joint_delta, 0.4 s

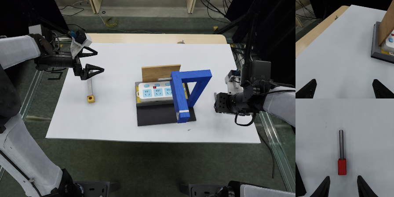R joints -9 87 45 -29 -2 -2, 303 -273 45, 32 -1 -95, -12 -99 -3, 46. L joints 16 122 86 -38 59 72, 459 212 110, 37 -79 -49, -90 -43 0, 94. Camera 58 1 574, 46 2 -89, 2 -100 -1

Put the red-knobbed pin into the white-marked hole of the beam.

R504487485534502488501 L500500500500500500501
